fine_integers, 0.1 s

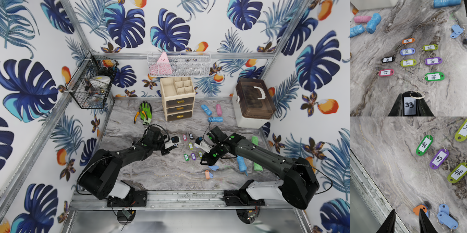R 166 -99 114, -6 45 -89, 70 -61 -36, 33. L 267 53 106, 27 -79 -55, -96 -18 -22, 20. Camera -131 62 892, 62 -1 -79, -1 -100 0
16622,-9879,11419,-24687,-10354,-1687,3253,26663,5278,10647,17839,-16561,11555,2049

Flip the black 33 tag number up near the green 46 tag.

12927,-14862,7637,-28070,-13347,-80,3265,27277,6869,9195,22660,-12100,8067,1332
